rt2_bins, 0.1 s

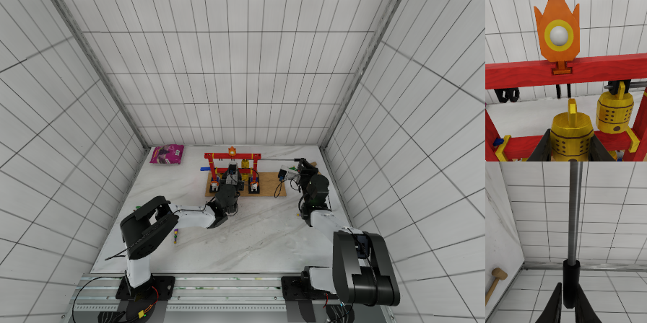R 429 -318 225, 100 -3 0, 1 1 100, 13. L 416 -17 184, 100 -6 -1, -6 -100 -5, 36. Camera -47 -62 794, 64 1 -77, 0 -100 -1

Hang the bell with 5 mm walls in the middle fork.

0 128 128 128 128 128 128 225 128 128 128 128 128 128 194
